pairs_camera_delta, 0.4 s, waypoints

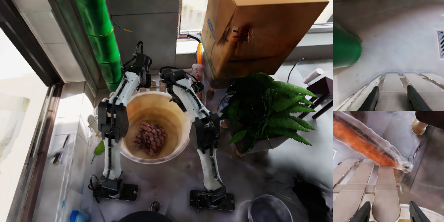R 108 -27 957, 42 36 84, 47 70 -53, 53. L -132 -148 1047, -3 5 100, 100 -3 3, 38. Camera 961, 1 -54 -84

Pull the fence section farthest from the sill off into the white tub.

R: position x=-3 y=-8 z=-3 rotation rx=+2.0 ry=-7.1 rz=+5.4 | L: position x=+0 y=+0 z=+0 rotation rx=+0.0 ry=-0.1 rz=+0.0 grip=-13
